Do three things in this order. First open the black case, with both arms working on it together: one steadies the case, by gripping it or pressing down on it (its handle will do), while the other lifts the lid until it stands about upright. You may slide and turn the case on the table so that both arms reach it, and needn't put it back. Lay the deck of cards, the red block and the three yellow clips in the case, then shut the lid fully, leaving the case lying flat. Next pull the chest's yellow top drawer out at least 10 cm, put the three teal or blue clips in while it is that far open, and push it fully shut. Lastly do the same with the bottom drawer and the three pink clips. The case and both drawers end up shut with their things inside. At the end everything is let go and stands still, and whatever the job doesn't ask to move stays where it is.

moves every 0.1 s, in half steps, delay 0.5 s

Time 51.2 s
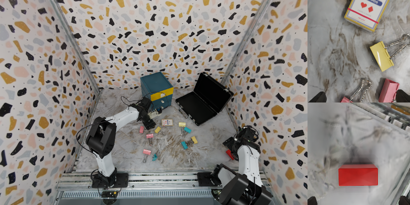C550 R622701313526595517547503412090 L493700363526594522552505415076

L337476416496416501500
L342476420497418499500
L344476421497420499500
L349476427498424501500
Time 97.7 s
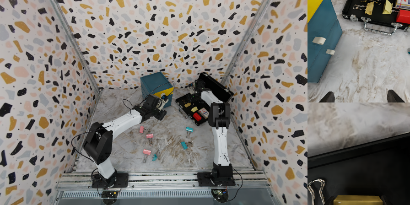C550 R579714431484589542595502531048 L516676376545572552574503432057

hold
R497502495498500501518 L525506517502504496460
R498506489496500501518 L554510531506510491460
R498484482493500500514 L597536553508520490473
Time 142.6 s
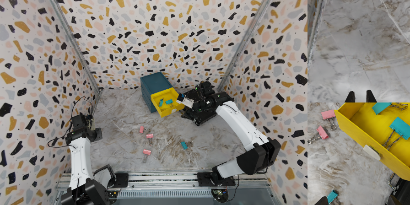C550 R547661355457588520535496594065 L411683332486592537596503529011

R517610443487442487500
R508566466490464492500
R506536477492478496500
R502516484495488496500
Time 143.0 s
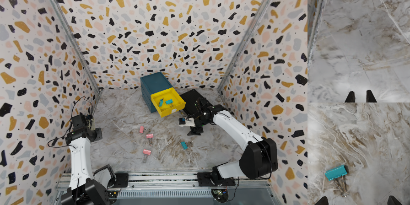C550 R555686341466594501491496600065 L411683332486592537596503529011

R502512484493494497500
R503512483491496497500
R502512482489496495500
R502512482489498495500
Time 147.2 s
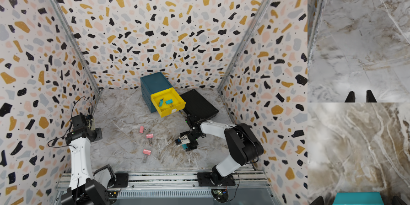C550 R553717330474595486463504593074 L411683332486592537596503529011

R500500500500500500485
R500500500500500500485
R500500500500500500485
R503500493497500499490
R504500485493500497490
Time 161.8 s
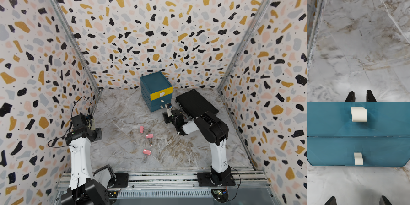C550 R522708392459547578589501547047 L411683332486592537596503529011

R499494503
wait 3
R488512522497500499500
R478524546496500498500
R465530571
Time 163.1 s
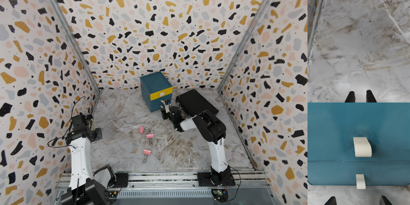C550 R518704399458543580589501546047 L411683332486592537596503529011

R501538504493498497500
R501536504493498497500
R501536504493498497500
R501532502493498497500
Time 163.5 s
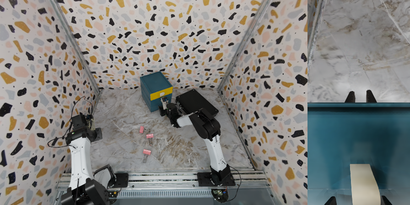C550 R514706407458543580589501546047 L411683332486592537596503529011

R500520500
R498504501
R497496502
R498496501
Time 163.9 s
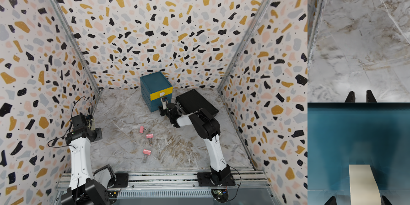C550 R514707408459544580589501546047 L411683332486592537596503529011

hold
hold
hold
R500498500502500499460
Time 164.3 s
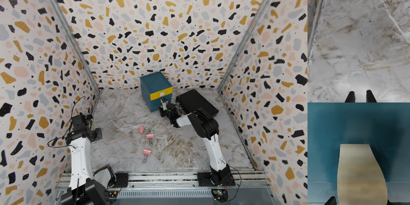C550 R515711408459546578589501546047 L411683332486592537596503529011

R500500500502500499460
R500498500500500500474
R503500501500502500489
R503500501501502502489
R503500501500502500489
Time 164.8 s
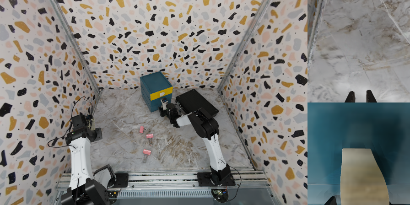C550 R515711408458546578589501546047 L411683332486592537596503529011

R501490504504502502490
R498482508505502504490
R503468498512504507490
R509454484516504509490
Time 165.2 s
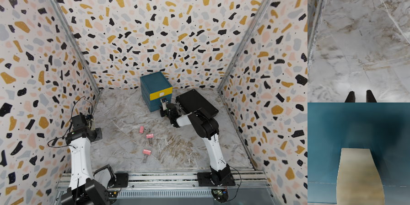C550 R514711408457546578588501548013 L411683332486592537596503529011

R526450452517504511490
R540446426518504512490
R550450405514506510490
R553452403514506510490
R557460398511508509490
R560468395509508506490
R559488404502508503490
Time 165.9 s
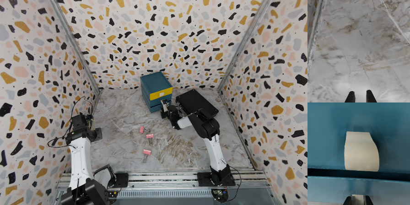C550 R516711403456544578587500549013 L411683332486592537596503529011

R557508412496508498490
R540506447496508498490
R528506474496508498490
R521506491496508498490
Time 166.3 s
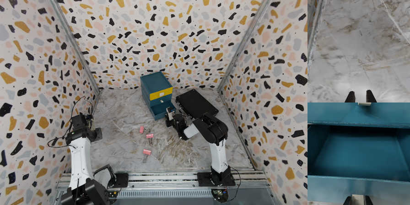C550 R525710384455544578587501550012 L411683332486592537596503529011

R520506494496508498490
R520506494496508498490
R520506494496508498490
R518506495496508498490
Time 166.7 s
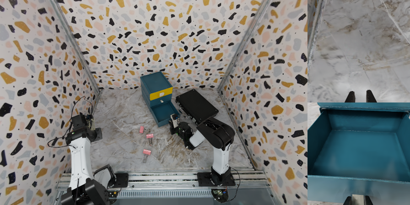C550 R530710372455544578587501550012 L411683332486592537596503529011

R517506496496508498490
R514506500496508498490
R514506503498508497490
R512506504499508498490
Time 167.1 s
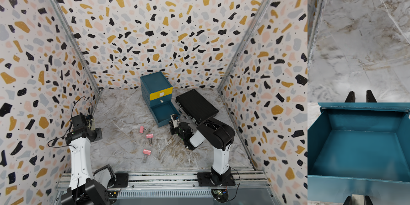C550 R530710371455544578587501550012 L411683332486592537596503529011

R512506504499506498490
R512504504499506498490
R512504504499506498490
R512504504499506498490
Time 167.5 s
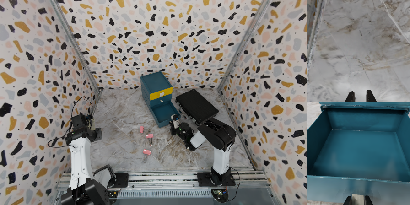C550 R531710370455544577587501550012 L411683332486592537596503529011

R511504502499506498490
R509504503499506498490
R509504503
R507504503
R506504501
R503504501
R502504499
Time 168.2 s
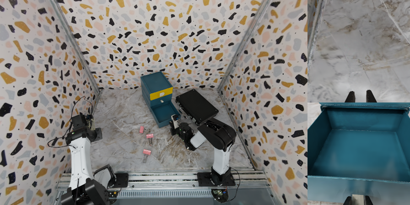C550 R531710370455545578587501549012 L411683332486592537596503529011

R500504500
R500504500
hold
R501498504502500499535
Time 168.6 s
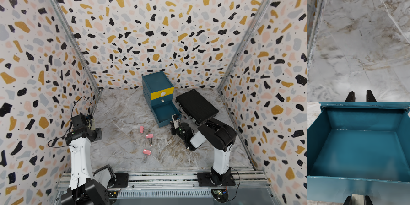C550 R532710371457545578588501547012 L411683332486592537596503529011

R500494507503502501535
R513510477497502495526
R503520440490494492500
R481526414480496484500
R447512413475498483500
R399484423478492493500
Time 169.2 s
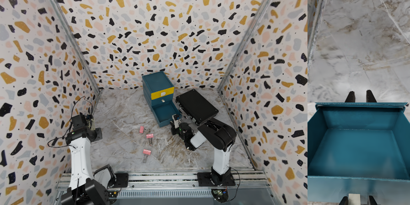C550 R533711371460545580589501545020 L411683332486592537596503529011

R388480433477492498500
R386478441478494503500
R387480438474496505500
R386482434473496506500
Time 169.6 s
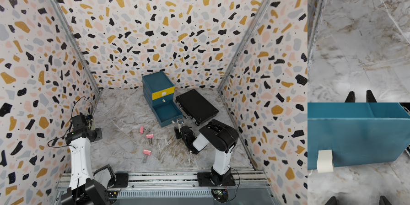C550 R546718366479556580595492530046 L411683332486592537596503529011

R387480431471498507500
R389482427468498507500
R391488423466500506500
R391500419462502504500
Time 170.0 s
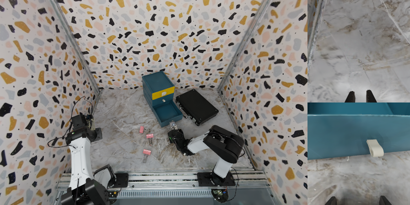C550 R534715355489564576595485526046 L411683332486592537596503529011

R390504417460502505500
R377496426466500518500
R367488437471498529500
R396496449476494525500
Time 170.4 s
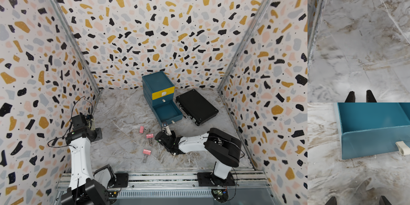C550 R521709348494568573597486521046 L411683332486592537596503529011

R425506456477490520500
R450516457478488514500
R451516458479486512500
R447514460480484513500
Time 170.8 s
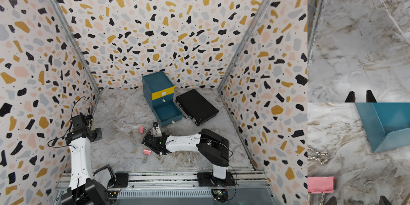C550 R506705342498574568598489515046 L411683332486592537596503529011

R444512463480482513500
R448512465481484515500
R457512468482486512500
R470514477482488509500
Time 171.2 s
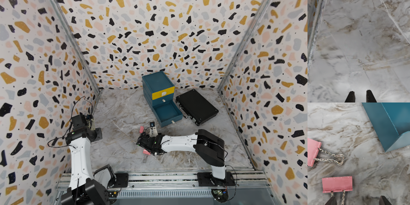C550 R501704341497574567599494512046 L411683332486592537596503529011

R479514483486492507500
R485510488489494505500
R491506494492496503500
R495504496
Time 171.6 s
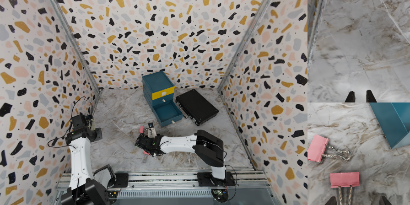C550 R498704339494575565599496514046 L411683332486592537596503529011

hold
hold
hold
R502498503
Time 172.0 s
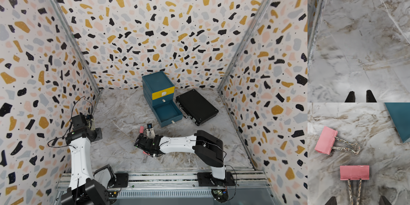C550 R495705336489579561598500517046 L411683332486592537596503529011

hold
R489508519503500505528
R475520538505498511528
R474540555504500509516
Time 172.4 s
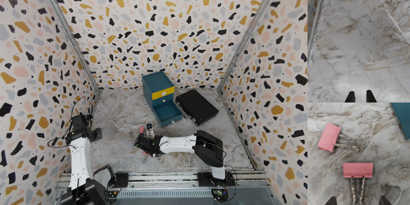C550 R494706336488580559598501519046 L411683332486592537596503529011

R482556570
R495552558502502499500
R503540541499500496500
R499516520
R494502509
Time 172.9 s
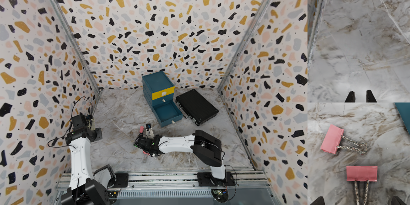C550 R492708338486579560598503520073 L411683332486592537596503529011

R494496506
R499498506
R501500504
R501500504
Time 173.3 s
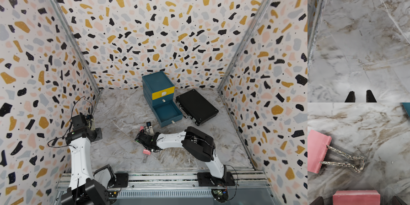C550 R493717346489579560598500518074 L411683332486592537596503529011

R502500503
hold
hold
hold
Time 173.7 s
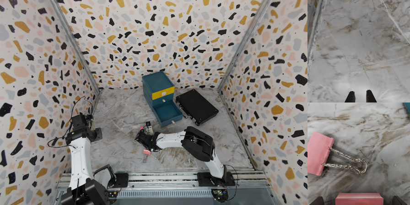C550 R492717347488579560598501519074 L411683332486592537596503529011

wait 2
R500500500500500500460
R500502500500500500460
R500500500500500500476
R502502499500500500485
R502502499500500500485
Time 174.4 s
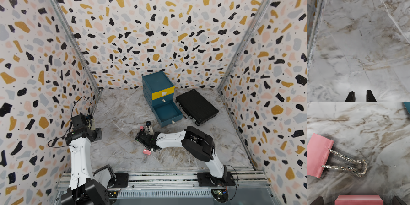C550 R492717347488579560598501519074 L411683332486592537596503529011

R502502499500500500485
R508504497499500496490
R513506494497500492490
R524490489494502487490
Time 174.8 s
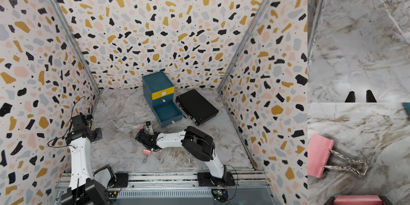C550 R492717347488579560598501519048 L411683332486592537596503529011

R538472485491502479490
R542432487487508480490
R541394490485514484490
R552366528485524496490
R565354562487532506490
R593376590486536507490
R610400600484536506490
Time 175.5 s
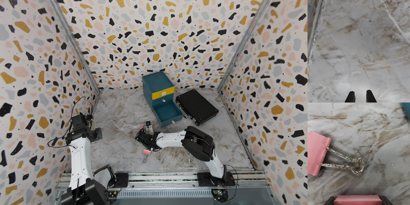C550 R494716346492581558598497518048 L411683332486592537596503529011

R612428601483534504490
R608442601483532504490
R602466607486528504490
R600498614485528503490
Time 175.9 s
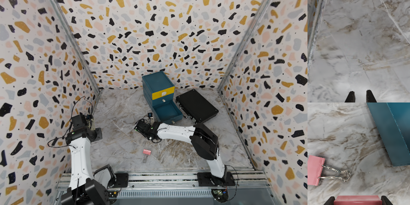C550 R499699354498584554600497508048 L411683332486592537596503529011

R589536609487524502490
R575552606491520501490
R541562576499512506490
R507564558507504507490
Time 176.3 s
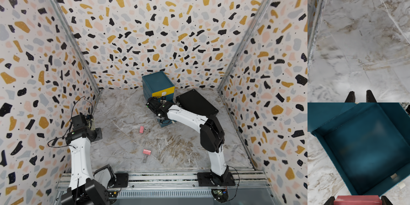C550 R516686375505587549599503485048 L411683332486592537596503529011

R490572525506500506490
R485588503501496502490
R496592483492496496490
R502584474488496493490
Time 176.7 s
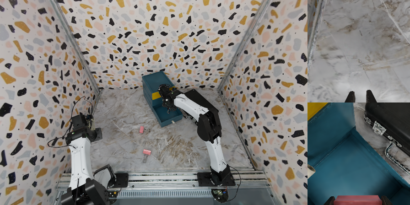C550 R532691395511589544595504468048 L411683332486592537596503529011

R499550481492496496490
R495524489
R491508494
R491506494
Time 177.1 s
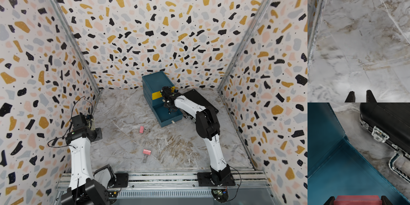C550 R534700400511588545594506465048 L411683332486592537596503529011

R493508493
R494508492
R494506492
R498506494
